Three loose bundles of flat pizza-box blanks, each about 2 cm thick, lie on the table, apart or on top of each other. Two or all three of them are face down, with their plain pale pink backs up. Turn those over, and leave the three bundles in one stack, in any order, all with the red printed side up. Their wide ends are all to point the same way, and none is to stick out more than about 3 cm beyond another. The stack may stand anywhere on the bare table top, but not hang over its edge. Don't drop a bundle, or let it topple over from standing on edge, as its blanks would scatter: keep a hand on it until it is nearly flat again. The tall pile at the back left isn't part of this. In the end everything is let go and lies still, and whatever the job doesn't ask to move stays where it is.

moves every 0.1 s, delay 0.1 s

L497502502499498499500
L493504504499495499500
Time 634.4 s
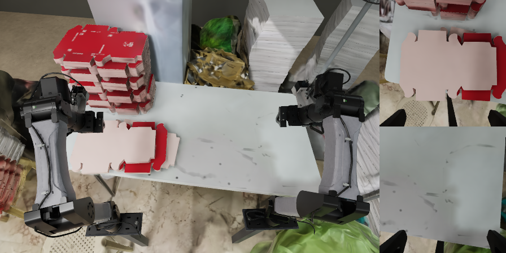C556 R593652360497588548600501504093 L415654352497590544600500507092

L485509510497489498500
L476513514496483497500
L469516519495478496500
L465516522496475496500
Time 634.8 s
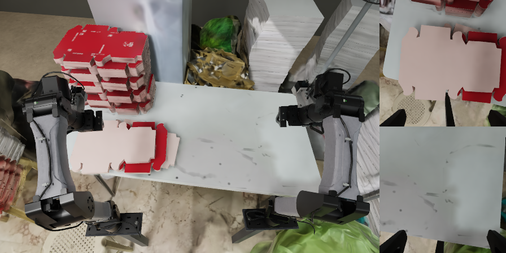C556 R593652360497588548600501504093 L411660355495593537598498518092

L464514523498473497500
L463513523499472498500
L462514522499472498500
L461516523499472498500
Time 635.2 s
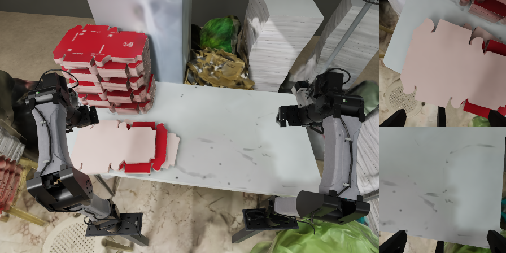C556 R593652360497588548600501504093 L402666360491595529592496539092

L461518522498472498500
L462520521498472498500
L462521520498471498500
L462522519498471499500
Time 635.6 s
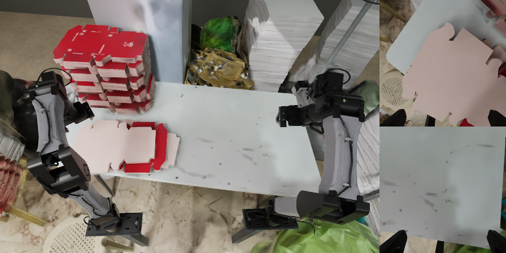C556 R593652360497588548600501504093 L392675367488597521579496561092

L472513513500478500500
L473514512500479500500
L471517512499477500500
L474514511499481500500
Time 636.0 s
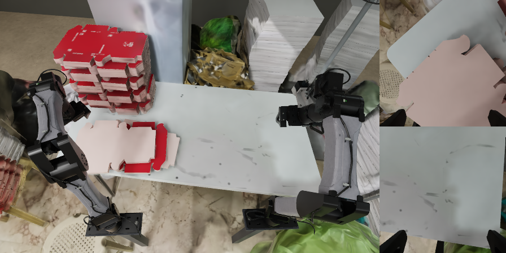C556 R593652360497588548600501504093 L384682372486598516562496578092

L472521510498479499495
L471523509497477499495
L475515508498481500500
L475520507498480500500
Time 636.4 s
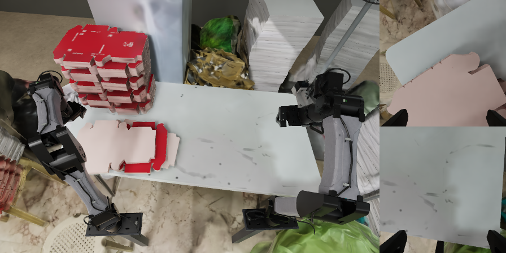C556 R593652360497588548600501504093 L378688376486598511549497587088

L476521504497480500500
L476519505498481500500
L477519505498483500500
L481517502498485500500
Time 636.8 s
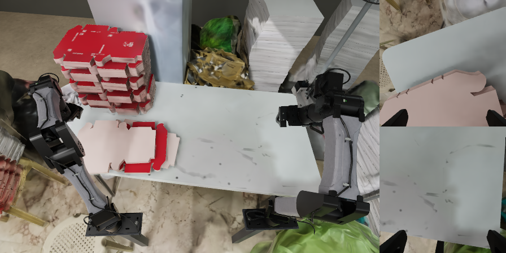C556 R593652360497588548600501504093 L372695378487599506534499594088

L483513502498486500500
L485512501498488501500
L486510500497489501500
L489509498497491500500
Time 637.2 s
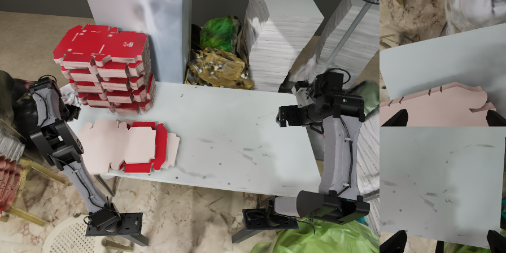C556 R593652360497588548600501504093 L368699380487599505524499597088

L489508498497492500500
L490509496497492500500
L490510496497492500500
L491510496496493500500
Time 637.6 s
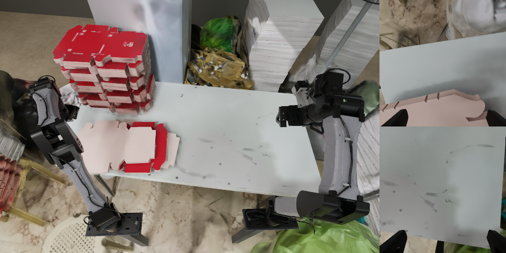C556 R593652360497588548600501504093 L366701381486599504518498598088

L492508496497494500500
L494505495497495500500
L495504494497496500500
L496503494497497500500
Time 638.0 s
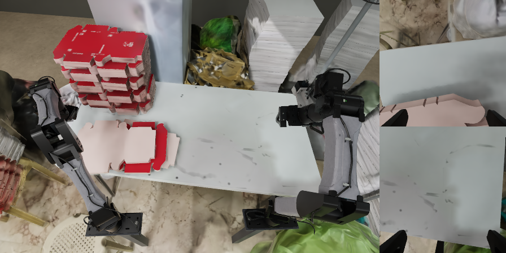C556 R593652360497588548600501504093 L365702382486599504516498599088

L496503494497497500500
L497503494497498500500
L498503494497498500500
L501502495497499499500
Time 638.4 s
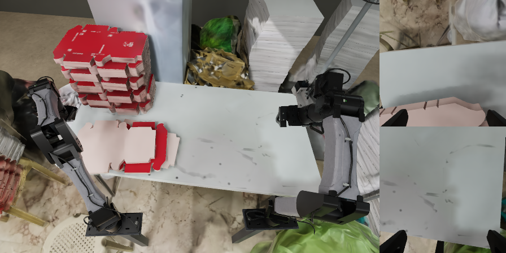C556 R593652360497588548600501504093 L364703382486599503513499599088

L502501496
L502500497
L502500498
hold
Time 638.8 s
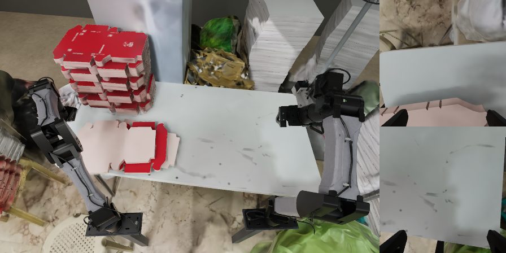C556 R593652360497588548600501504093 L364703381486599501513501599088

hold
hold
hold
R492503499500501502500 L500508500
R484507498501501504500 L500515500
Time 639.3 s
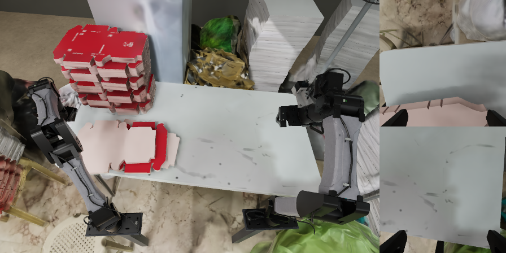C556 R593652360497588548600501504093 L364703380486599501513501599088

R472512497502503507500 L500526500
R463510497505505510500 L499533502
R470503499507506509500 L497525505503500503500
R470502501508508510495 L497517508505500504500
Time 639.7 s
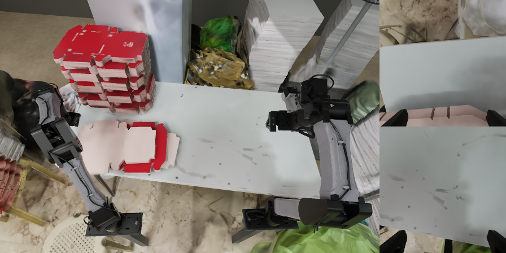C556 R583658358491589545600508505093 L366711378489599496513506599088

R468504502507509511495 L498512509506500504500
R472504502506507509500 L500507508506500504500
R471504502507508510500 L503500507506500504500
R469504503508510511500 L505493507506501504500
